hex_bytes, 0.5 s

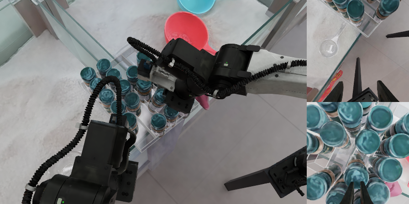R 35 647 262, -40 90 16, 35 -1 94, 10. L -78 582 68, 5 96 28, 98 0 -17, 51. Camera 771, 0 94 35, 100 0 0

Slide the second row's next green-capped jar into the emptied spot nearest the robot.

7F7801814804808803E7080080080080080080072B
